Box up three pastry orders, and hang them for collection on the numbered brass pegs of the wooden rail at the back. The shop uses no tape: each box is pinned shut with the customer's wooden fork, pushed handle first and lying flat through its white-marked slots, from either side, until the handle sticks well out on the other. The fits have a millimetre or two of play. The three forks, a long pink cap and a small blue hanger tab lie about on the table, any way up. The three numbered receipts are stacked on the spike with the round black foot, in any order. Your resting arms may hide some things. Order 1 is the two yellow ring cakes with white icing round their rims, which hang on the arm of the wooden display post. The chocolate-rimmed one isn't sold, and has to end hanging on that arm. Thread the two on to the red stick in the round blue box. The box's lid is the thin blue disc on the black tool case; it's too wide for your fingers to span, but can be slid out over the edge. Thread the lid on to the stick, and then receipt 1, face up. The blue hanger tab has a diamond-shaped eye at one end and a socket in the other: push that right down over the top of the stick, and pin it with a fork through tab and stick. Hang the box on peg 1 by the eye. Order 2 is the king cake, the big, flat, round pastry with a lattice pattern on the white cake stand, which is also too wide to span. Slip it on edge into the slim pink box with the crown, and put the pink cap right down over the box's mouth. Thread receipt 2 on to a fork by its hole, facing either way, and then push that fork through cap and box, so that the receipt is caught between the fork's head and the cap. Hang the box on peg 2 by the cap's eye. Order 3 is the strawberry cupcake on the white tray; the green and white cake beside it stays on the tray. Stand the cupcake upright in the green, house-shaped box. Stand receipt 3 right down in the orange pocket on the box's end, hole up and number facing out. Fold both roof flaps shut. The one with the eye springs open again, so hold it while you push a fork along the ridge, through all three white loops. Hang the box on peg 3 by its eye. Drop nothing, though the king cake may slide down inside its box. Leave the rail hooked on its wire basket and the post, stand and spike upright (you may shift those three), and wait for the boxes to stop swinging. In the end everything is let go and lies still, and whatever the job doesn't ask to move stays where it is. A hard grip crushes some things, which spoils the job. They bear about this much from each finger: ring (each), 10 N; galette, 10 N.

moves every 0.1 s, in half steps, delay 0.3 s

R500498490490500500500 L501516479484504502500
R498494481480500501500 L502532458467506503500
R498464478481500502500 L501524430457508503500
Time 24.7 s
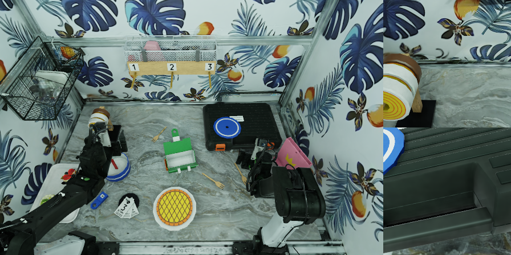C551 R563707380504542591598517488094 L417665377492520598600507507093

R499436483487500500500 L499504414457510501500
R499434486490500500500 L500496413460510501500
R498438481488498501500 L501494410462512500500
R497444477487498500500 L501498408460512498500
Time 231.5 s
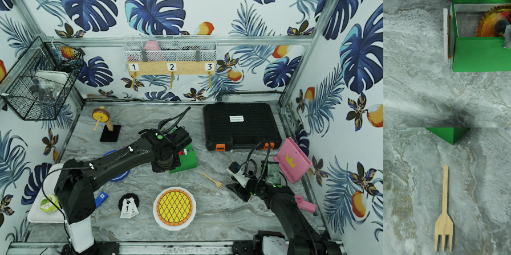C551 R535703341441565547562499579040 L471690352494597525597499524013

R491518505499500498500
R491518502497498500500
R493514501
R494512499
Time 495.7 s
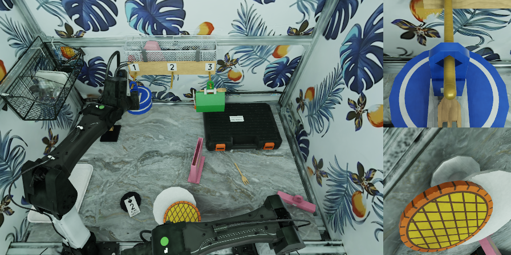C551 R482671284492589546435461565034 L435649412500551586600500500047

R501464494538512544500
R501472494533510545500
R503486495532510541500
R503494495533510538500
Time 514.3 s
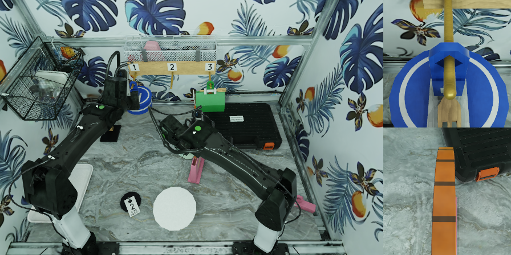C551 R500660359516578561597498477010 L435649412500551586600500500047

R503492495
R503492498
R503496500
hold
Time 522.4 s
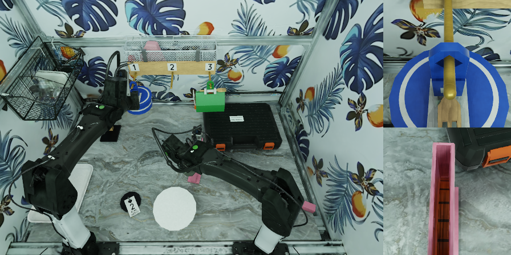C551 R501677358516577562597498477016 L435649412500551586600500500047

R568484469
R563496470497498502500
R560506470494498499500
R574516465492498499500
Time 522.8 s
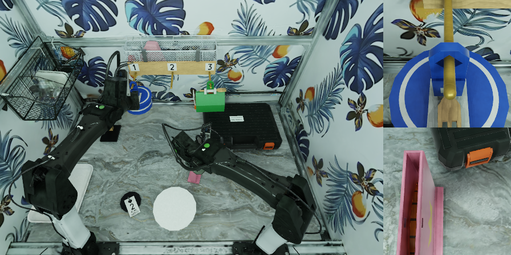C551 R511674354515578560597500475016 L435649412500551586600500500047

R556506474
R553502473496498501531
R556506471496496501531
R572514466494498499516
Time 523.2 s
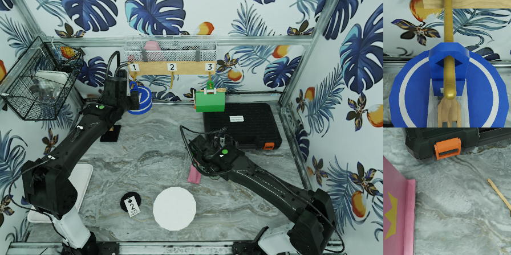C551 R522676349516580558597499474016 L435649412500551586600500500047

R553506473
R549502474496494501500
R555508472494492499500
R573518463492494499500
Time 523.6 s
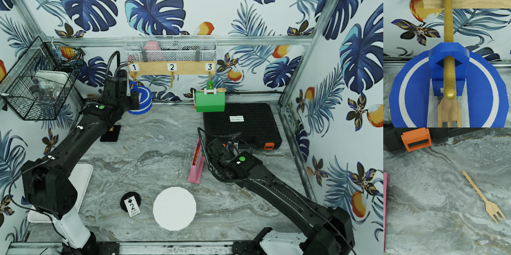C551 R533678345517581556596499472047 L435649412500551586600500500047

R576516460493492501500
R570514463494488502500
R564516465493486501500
R562516466493482501500
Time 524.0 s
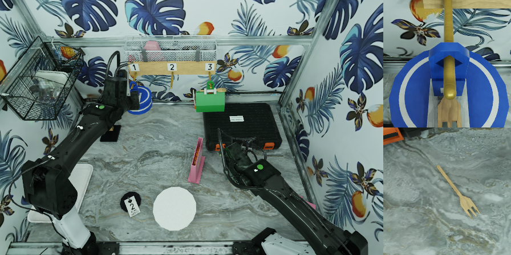C551 R545680340517582554596499471047 L435649412500551586600500500047

R562516469493480501500
R556516471494478502500
R553514473497478502500
R553512476498476501500
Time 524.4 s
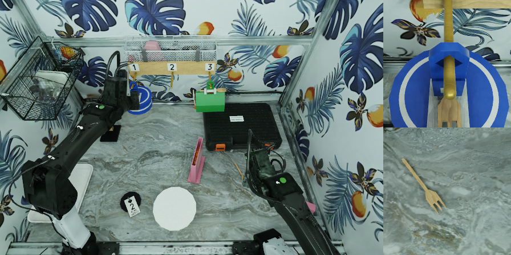C551 R559682334517584552595499470047 L435649412500551586600500500047

R554510481501476502500
R554504485503480500500
R555500489504482499500
R558500493505486496500
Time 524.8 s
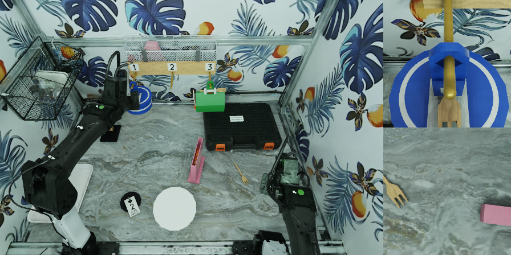C551 R573684328518585550595499468047 L435649412500551586600500500047

R544498498505486496500
R545502495505490496500
R552508492504494499500
R558510487504500499500
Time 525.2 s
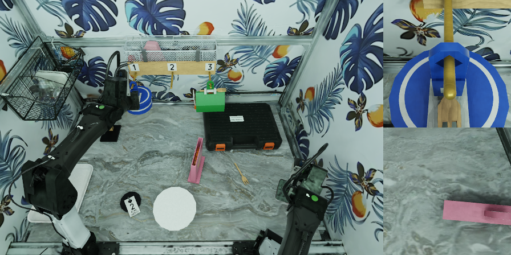C551 R585686324521585548593497465047 L435649412500551586600500500047

R552512492503500500500
R540510502506498498500
R532510508506498498500
R529510510508500497500
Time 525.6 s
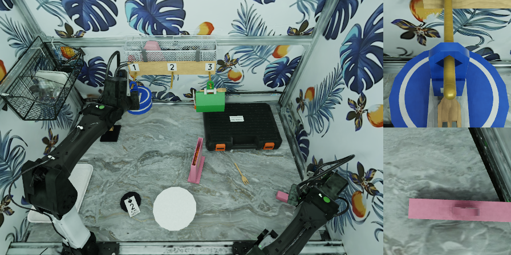C551 R595689319522587544592497460047 L435649412500551586600500500047

R521504511509500498500
R513506513507498499500
R505506516507496499500
R501512517506496501500
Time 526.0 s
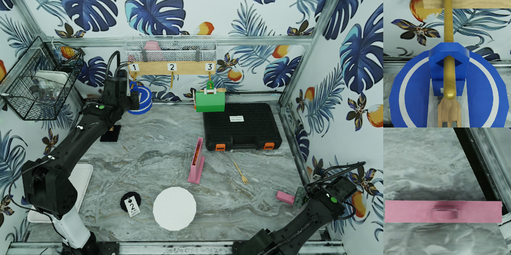C551 R600692319523587543590497457047 L435649412500551586600500500047

R500512516507496502500
R497510515505496503500
R493508513505496503500
R493504513505496503500
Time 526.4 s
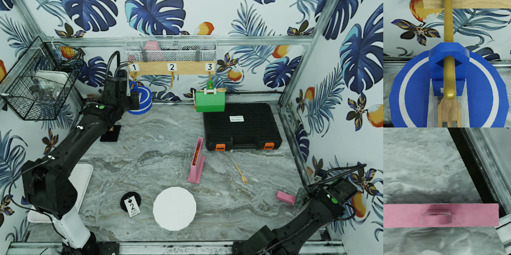C551 R601695319523587543590497457047 L435649412500551586600500500047

R493500513505496503500
R496496514505496503500
R496496514506496501500
R496496514506496501500
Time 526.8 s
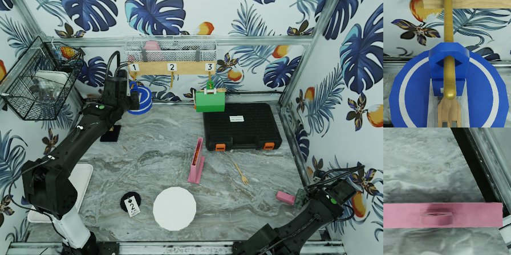C551 R601696319523588543590498457047 L435649412500551586600500500047

R496494514506496501500
R494494512506496501500
R496496508
R497496505
